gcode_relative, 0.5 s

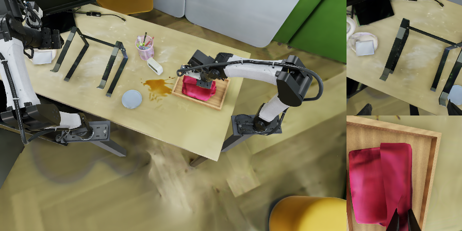R 216 -145 79, 32 11 -94, 91 -30 28, 9. L 277 444 310, 49 0 -87, 1 -100 0, 92. Camera -241 -4 986, 30 0 -95, -4 -100 -1

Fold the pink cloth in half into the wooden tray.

T1 G91 G1 X-41.3 Y17.9 Z-11.1 A-7.5 B-18.2 C1.2 S0.0
